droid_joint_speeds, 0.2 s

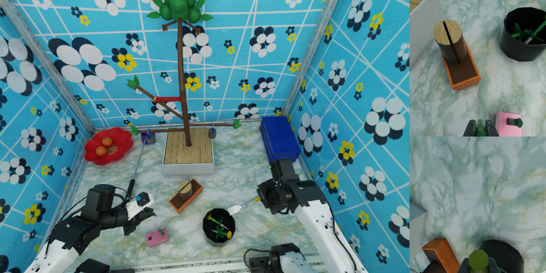R joints 5 54 50 -64 -7 73, 203 -270 159, 35 14 -93, -86 -35 -38, 14. L joints -20 46 34 -38 35 36, 178 136 160, 29 -72 -63, -93 -36 -2, 8. Camera -65 -43 839, 65 -4 -76, -7 -100 -1

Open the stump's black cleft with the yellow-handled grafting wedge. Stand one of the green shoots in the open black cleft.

[0.75, -0.12, 0.05, 0.26, 0.46, 0.02, 1.00, -0.18, 0.33, -0.19, 1.13, -0.19, -0.61, 1.00]
